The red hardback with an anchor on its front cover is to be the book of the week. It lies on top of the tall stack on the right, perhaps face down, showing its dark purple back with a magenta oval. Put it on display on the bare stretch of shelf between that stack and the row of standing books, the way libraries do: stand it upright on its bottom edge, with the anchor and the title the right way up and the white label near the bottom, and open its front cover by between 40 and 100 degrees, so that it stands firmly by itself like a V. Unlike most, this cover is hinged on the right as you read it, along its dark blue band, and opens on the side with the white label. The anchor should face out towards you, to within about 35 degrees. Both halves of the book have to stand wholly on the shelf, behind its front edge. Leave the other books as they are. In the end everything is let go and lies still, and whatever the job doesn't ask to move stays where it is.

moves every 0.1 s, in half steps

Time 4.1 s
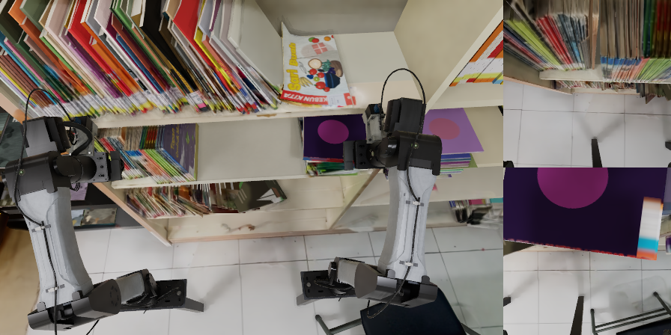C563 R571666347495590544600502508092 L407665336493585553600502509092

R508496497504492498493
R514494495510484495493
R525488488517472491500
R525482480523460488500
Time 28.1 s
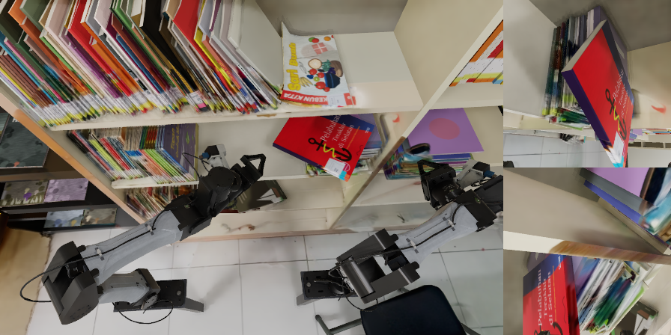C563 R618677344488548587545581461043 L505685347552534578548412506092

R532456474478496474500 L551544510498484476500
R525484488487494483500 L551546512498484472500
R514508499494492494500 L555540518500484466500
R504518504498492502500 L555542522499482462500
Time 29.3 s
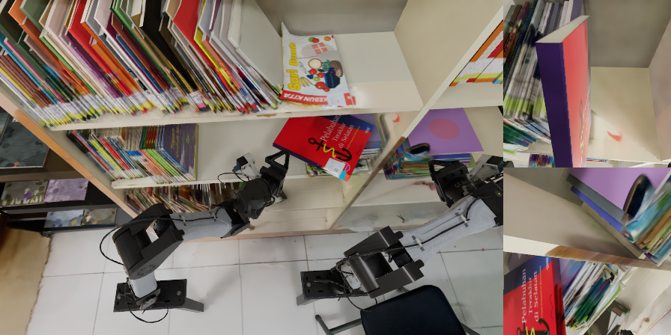C563 R621673342491556583553573456043 L527696358550510586508401507092

L510484531502496494500
L510484531502496494500
L510486529
L510490527
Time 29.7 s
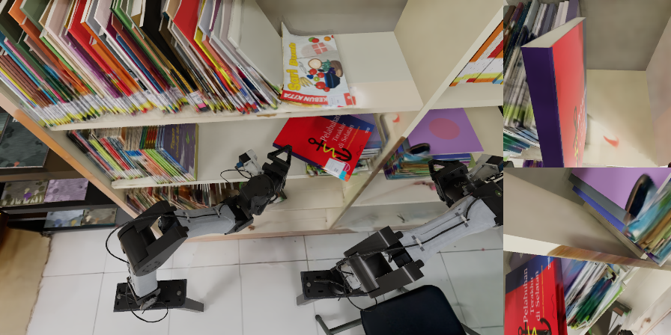C563 R621673342491555583553573457043 L528695361549509587506400506092

L508492525
L505492520
L503492516
L503490514
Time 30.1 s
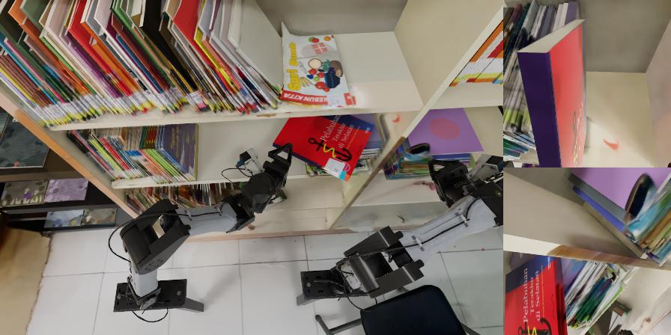C563 R621673342491555583553573457043 L529695362549509587506400506092

L503492514
L503490514
L499494510
L500496506
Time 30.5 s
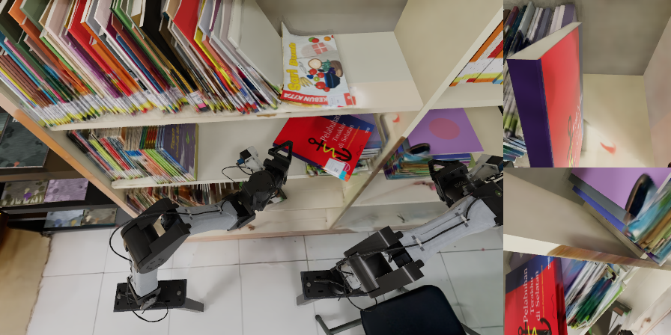C563 R621673342491555583553573457043 L529694363548508587505400506092

hold
hold
hold
hold
L504500504
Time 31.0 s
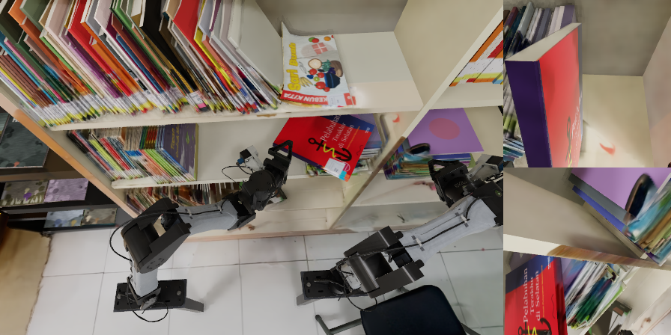C563 R621673342491555583553573457043 L529694364548508588505400506092

L507498509
L511496513
L513494517500498500500
L515492519
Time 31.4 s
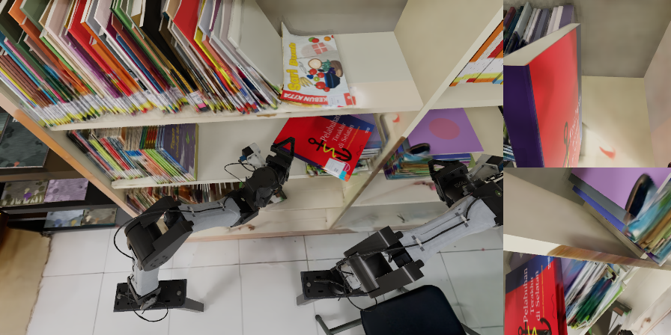C563 R621673342491555583553573457043 L531693366547508588505400506092

L513490519502498498500
L505494512
L503496508
L502496506502498500483
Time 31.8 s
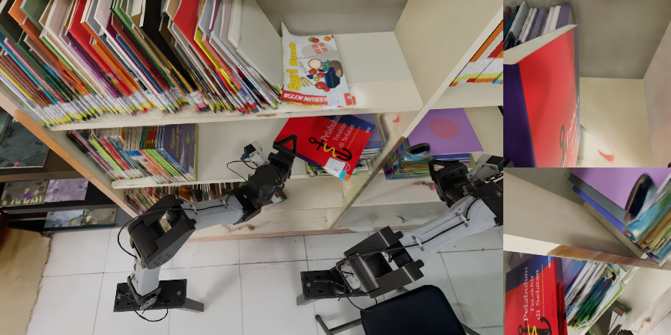C563 R621673342491555583553573457043 L532693368547508588505400506088

L502496506502498500483
L502490506502500498476
L502482506504500496484
L502480506504500496478
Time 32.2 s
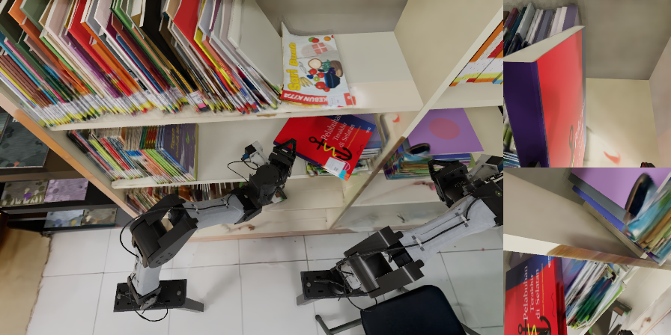C563 R621673342491556583553573457043 L532694368547509588506400507057

L502482504504500496485
L502486504502500498477
L502498502500500500484
L502502500500500500478
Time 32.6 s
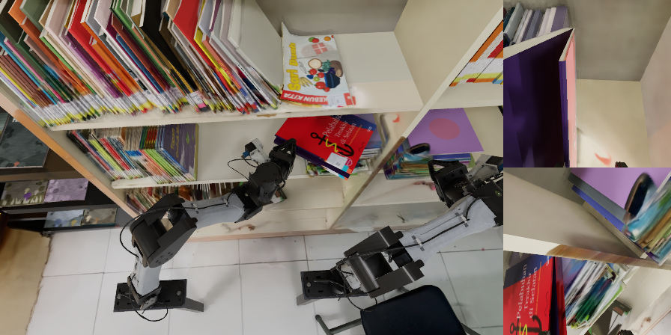C563 R621673342491556583553573457043 L532692369546507588504400505027

L502506500500500502485
L504502504500500502492
L504502504
L506502506
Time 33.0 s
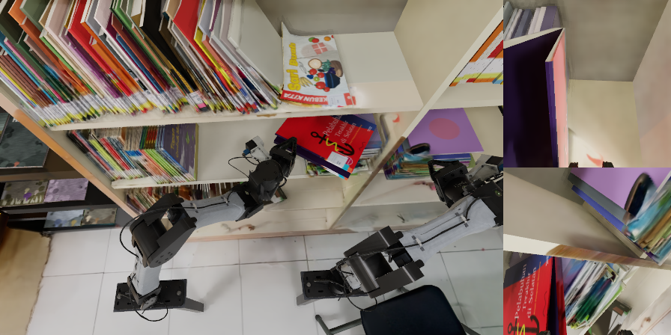C563 R621673342491556583553573457043 L533688370546504589502400504016

L506504506496500506500
L506504506496502506500
L506502506498502506500
L493504487
